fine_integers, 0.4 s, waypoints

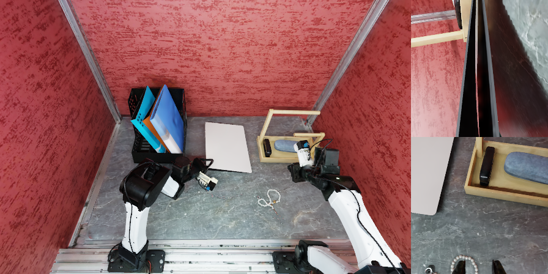R 307 -298 193, 67 12 -73, 17 -99 -1, 23. L 399 31 74, 61 -76 -24, -6 26 -96, 19. Camera -110 66 895, 63 -1 -78, 0 -100 2
30711,-29820,19335,-28515,-2441,-11179,2270,39884,3148,7376,-5952,20760,-15539,1911

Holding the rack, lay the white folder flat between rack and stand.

30764,-29854,19512,-28514,-2420,-11243,2274,40492,3349,6616,-5804,20418,-15605,0
